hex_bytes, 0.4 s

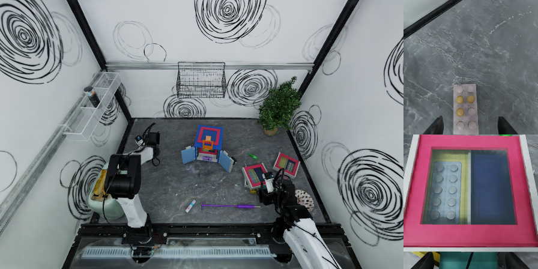R 326 842 327, -16 74 66, 97 0 23, 70. L -331 838 545, -49 77 42, 65 0 76, 52. Camera 888, 0 77 64, 100 -1 0

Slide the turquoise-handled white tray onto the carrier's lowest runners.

80080080080080080049C800800800800800800742
